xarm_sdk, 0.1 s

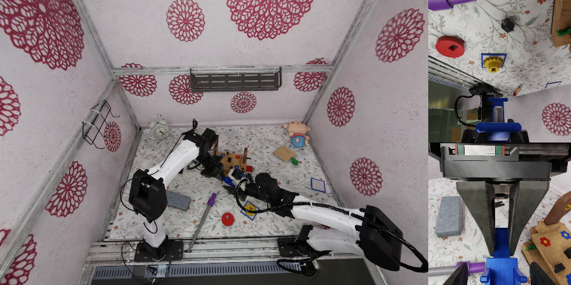R 228 -1 194, 53 78 -35, 84 -53 10, 54. L 250 29 189, -23 -54 -81, 84 -53 11, 16. Camera -133 65 891, 64 -1 -77, -3 -100 -1
right.set_servo_cartesian([227.9, -0.6, 193.8, 163.3, -68.8, 73.8])
right.set_gripper_position(472)
left.set_servo_cartesian([250.3, 29.0, 189.0, 172.4, 35.2, 53.4])
left.set_gripper_position(137)

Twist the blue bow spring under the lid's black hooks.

right.set_servo_cartesian([228.3, -0.8, 193.5, 164.0, -68.9, 73.2])
right.set_gripper_position(440)
left.set_servo_cartesian([250.1, 28.9, 188.8, 172.4, 35.2, 53.5])
left.set_gripper_position(0)
